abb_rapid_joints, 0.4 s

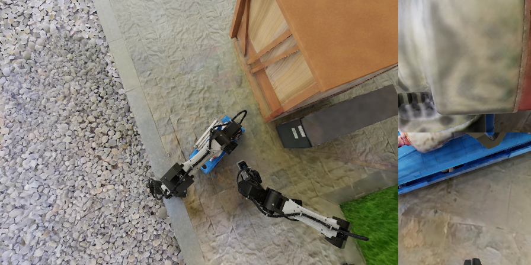R joints 73 70 54 -45 20 31, 143 -47 162, 46 32 -83, 59 -81 1, 0. L joints -40 107 82 -55 12 -6, 277 36 97, 1 -27 -96, -56 -80 22, 70. Camera 164 163 1192, 14 2 -99, 13 -99 0
T_ROB_R: MoveAbsJ [72.6,70.3,54.3,-45.4,19.9,31.2], vmax, fine, tool0;
T_ROB_R: g_MoveTo 0.0;
T_ROB_L: MoveAbsJ [-39.6,106.8,82.0,-54.5,11.7,-6.5], vmax, fine, tool0;
T_ROB_L: g_MoveTo 70.0;

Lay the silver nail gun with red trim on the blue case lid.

T_ROB_L: MoveAbsJ [-38.4,105.5,85.1,-61.8,10.3,-6.9], vmax, fine, tool0;
T_ROB_L: g_MoveTo 70.3;
